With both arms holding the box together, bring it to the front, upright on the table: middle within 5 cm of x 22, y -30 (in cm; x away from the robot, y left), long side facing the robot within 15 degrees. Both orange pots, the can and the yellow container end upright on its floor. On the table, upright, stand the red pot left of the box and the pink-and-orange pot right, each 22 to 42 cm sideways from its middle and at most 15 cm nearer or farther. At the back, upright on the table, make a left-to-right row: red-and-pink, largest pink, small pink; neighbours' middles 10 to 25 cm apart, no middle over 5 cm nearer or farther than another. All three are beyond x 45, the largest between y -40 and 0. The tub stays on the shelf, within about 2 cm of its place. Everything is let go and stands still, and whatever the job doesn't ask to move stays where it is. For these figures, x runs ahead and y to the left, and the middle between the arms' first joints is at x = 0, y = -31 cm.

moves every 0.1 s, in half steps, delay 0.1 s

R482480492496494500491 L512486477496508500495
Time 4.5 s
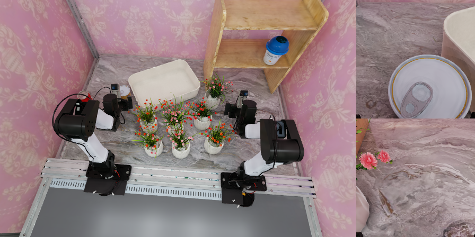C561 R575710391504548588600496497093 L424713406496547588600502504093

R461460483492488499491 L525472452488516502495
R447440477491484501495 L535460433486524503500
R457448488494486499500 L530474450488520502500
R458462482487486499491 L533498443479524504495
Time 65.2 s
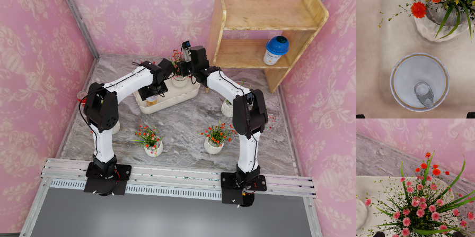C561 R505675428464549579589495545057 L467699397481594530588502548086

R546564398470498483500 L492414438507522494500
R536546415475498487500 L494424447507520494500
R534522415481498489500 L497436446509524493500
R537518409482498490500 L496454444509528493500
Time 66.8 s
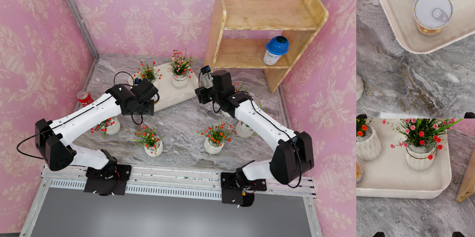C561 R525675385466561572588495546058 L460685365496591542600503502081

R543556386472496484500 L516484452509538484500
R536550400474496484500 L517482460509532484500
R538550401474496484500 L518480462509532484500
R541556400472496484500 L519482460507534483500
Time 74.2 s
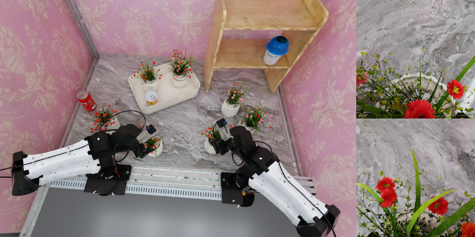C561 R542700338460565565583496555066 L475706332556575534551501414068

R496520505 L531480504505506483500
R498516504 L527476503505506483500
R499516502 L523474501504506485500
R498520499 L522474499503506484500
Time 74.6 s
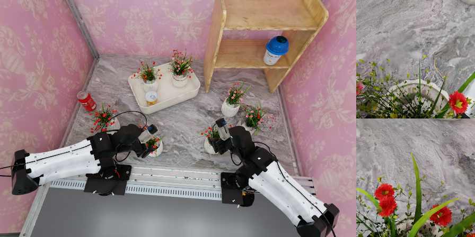C561 R541701339459563566583495556066 L476706333557574535551501414068

R501522498 L520476498502506486500
R501522498 L520476498502506486500
R502522496 L520476500504506486500
R502522496 L520476500504506486500
R502522496 L520476500504506486500
R502522496 L520476500504506486500
R502522496 L520476500504506486500
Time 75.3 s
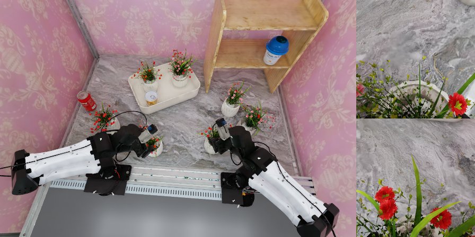C561 R541701340459563566583495556066 L477706333558574535551501414068

R502522496 L518478499503506488500
R502518496 L513482499502504490500
R501510498 L507488499501502494500
L504492500
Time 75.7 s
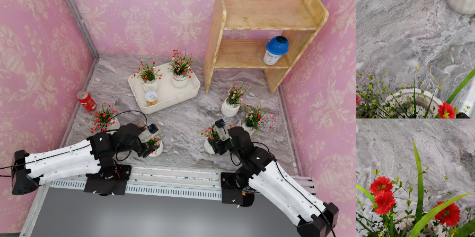C561 R541703339460564565583495556066 L479704333561571535549500413068

L504494500
L504494502
L502494501
L502496501
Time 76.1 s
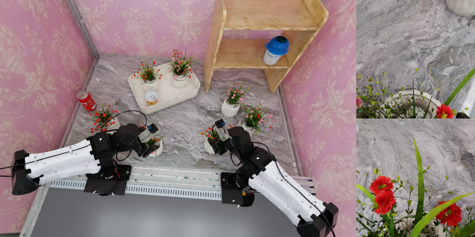C561 R541703339460564565583495556066 L479703333562571534549499413068

L502496501
L502496501
L502496501
L502496501
L502496501
L502496501
R500500500500500500460 L502496501501500498460
R500500500500500500460 L500496500501500498460
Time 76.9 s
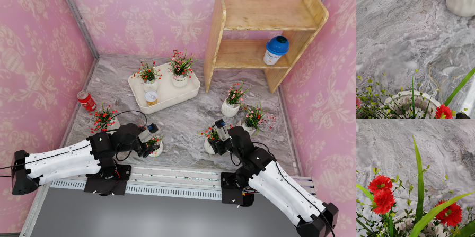C561 R541703339459564565582495556057 L479703333562570534549499413059

R500500500500500500460 L500496500501500498460
R500500500500500500473 L500498500501500498470
R502500501500502500482 L500500500500500500481
R502500501500502500482 L499498502500500500481
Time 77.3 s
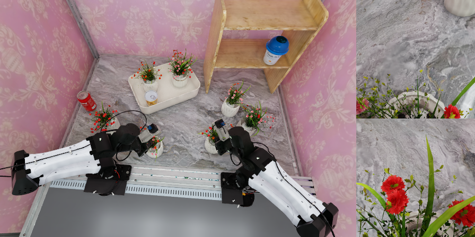C561 R541703339458564564582496557019 L479703332563570534549499413019

R502500501500502500482 L499498502500500500481
R502464501 L499452502
R502426501 L499404502
R503390499 L500358504
R498360504506500502490 L507326509506498492490
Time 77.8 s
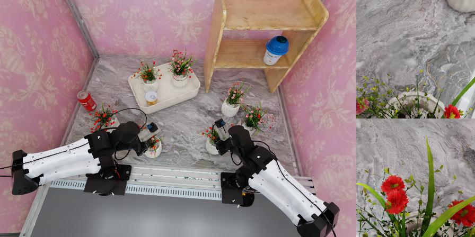C561 R541701338460568562582496557019 L478698332560573533549499413019

R494350508508500506490 L487344531505484493490
R493360510507502505490 L465376550503472499490
R480388526506500502490 L446430566499462502490
R469408541 L440462568499458502490
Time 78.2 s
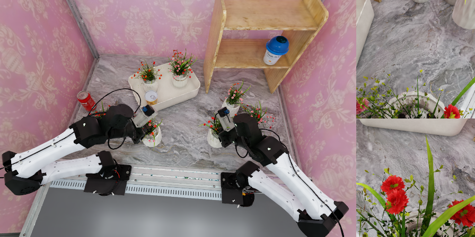C561 R540681340460567563582496557019 L477674338560570539556498417019

R469430541507500503490 L451480553500468500490
R462442553508500506490 L457476554503470497490
R453446563512500507490 L460468563507466494490
R450440566517500512490 L467462562509470493490
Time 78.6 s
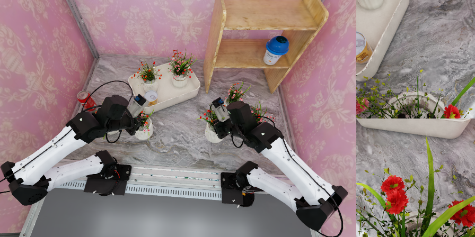C561 R537678344463572558582496558019 L469675347549574547570499429019

R442432575522500516490 L466460568512470492490
R443430578523500517490 L463456576513468490490
R441428577523500517490 L465454576515468491490
R440430579523498517490 L465450581517470490490
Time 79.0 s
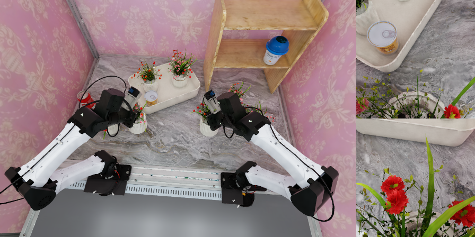C561 R530679354464574557582496558019 L459677358536576554584499446019

R441430577522498516490 L466448585519472491490
R440432579522498516490 L459448591519470491490
R451432559522498516490 L475444568521480492490
R453432558522498514490 L476444570521482492490
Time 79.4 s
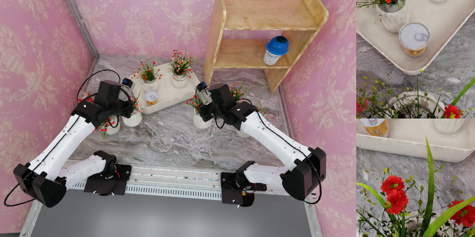C561 R523679363463573557582496558019 L451679369525577558592499462019

R450432561520498513490 L469446576520480493490
R442432573519498512490 L456446592519474495490
R450436561519498512490 L469448576521482496490
R452436560519498512490 L469446576521484496490
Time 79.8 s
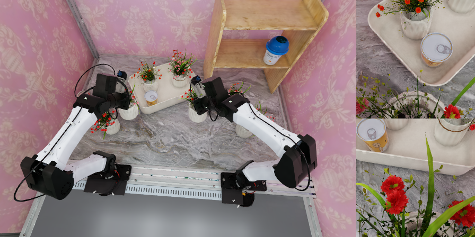C561 R517678371463573558582496558019 L445679378519578560596498473019

R451436559519498512490 L463444580521482496490
R443436571518498514490 L453446595520478498490
R451440559518498514490 L466446579520484498490
R451440557519498512490 L467448577522486499490
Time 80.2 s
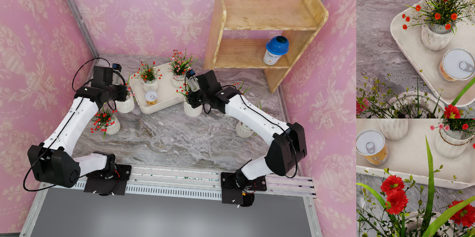C561 R512678379463573558581495558019 L438679388512577562599498483019

R450438561519498512490 L461446581522486499490
R441436571519498512490 L451446594522482499490
R451438559517498512490 L462446579522486499490
R452440556517498512490 L464446578522488501490
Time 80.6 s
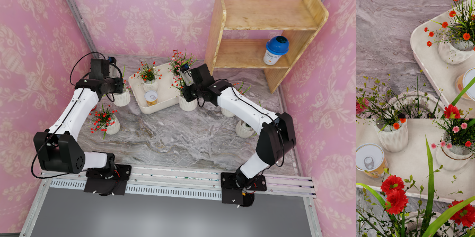C561 R506678386463572558581495558019 L431679398506577563600499492019

R451440559517498512490 L459446580520488500490
R445440568517498512490 L448446595520486500490
R455446555515498511490 L459448580520488500490
R456448551513498510490 L461450577519490502490
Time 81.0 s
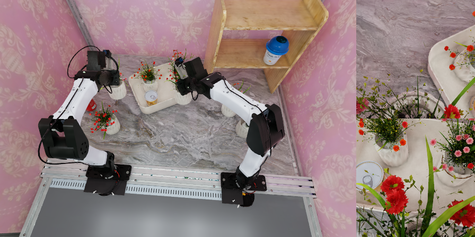C561 R500677395462571560581495558019 L424679408501577564600499499019

R454446552513498510490 L460450578519490502490
R445444563513498510490 L447450593519488502490
R455448550512498507490 L456452577519490502490
R458456547510498507490 L459454576518492503490
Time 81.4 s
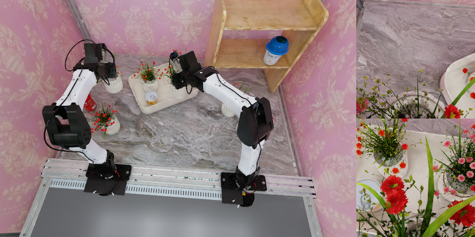C561 R494676403461569560582495558019 L418678418497576564600499505019

R459462545508498506490 L458452578518492503490
R452462556510498507490 L448450591518490503490
R460462544510498507490 L455454574516492503490
R469478532510498507490 L455464570514492502490
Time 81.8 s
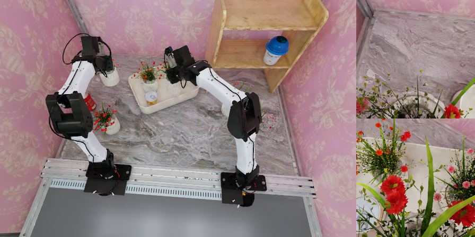C561 R489677409461569560581495558019 L412678427495576565600499509019

R477492523508498506490 L454470572514492502490
R476500527510498507490 L448474585514492502490
R475492524511498509490 L459474565512494503490
R475500522513498510490 L472498545512496503490
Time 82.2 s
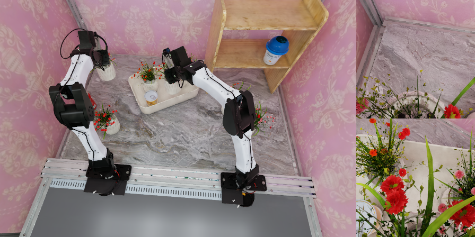C561 R487683413462571559581495558019 L404680439491575566599499514019

R480510517515498511490 L485518530512498503490
R480512515515498511490 L487526529514498504490
R480516515513498510490 L489548526512498503490
R477506518517498512490 L488552523512498503490
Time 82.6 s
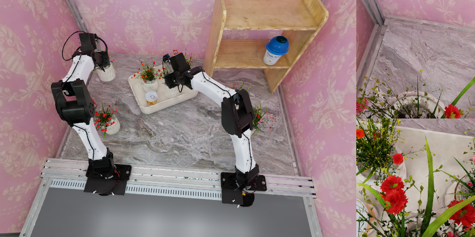C561 R487692413463572558581495558019 L402686441491575565599499515019

R476502520519498512490 L488544523514498502490
R479492519517498512490 L487516525518498503490
R478488521515498511490 L488502528520500504490
R478482521515498511490 L490494528520500504490
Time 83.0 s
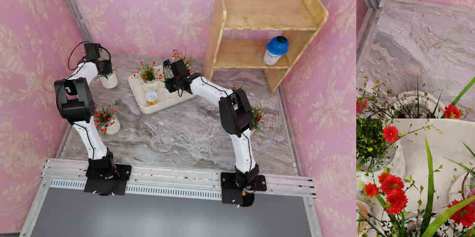C561 R487698413463572558581495558019 L402698440491577563599499515019

R479482519515498511490 L490496528518500503490
R480486515513498510490 L492502525514500502490
R480486515513498510490 L492502523512500503490
R480484515513498510490 L491500520512500503490
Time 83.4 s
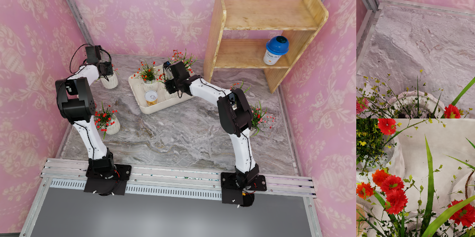C561 R487702413462571559581495558019 L402702441490575565599499515019

R480482515513498510490 L492498518512500503490
R481486514509498508490 L492498518512498503490
R482490512510498507490 L493504517510498502490
R483490510508498506490 L492504514508498501490
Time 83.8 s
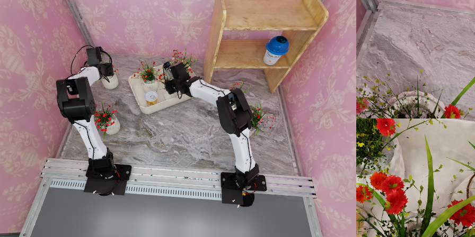C561 R486702414461569561581495558019 L402703442490574567599499515019

R486490507507498505490 L493504512508498501490
R488490508507498505490 L493504510
R489490506505498504490 L494504508
R487490505505498504490 L495502507
